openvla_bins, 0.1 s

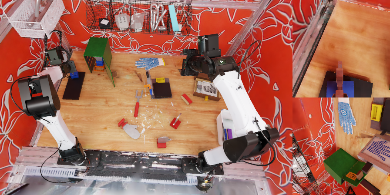R 161 -161 720, -34 -25 91, -5 97 25, 64. L -466 -188 961, -20 -27 94, 97 -21 14, 5. Camera 857, 2 -50 -86

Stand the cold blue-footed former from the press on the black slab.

128 128 128 128 128 128 180 128 127 126 128 128 128 1
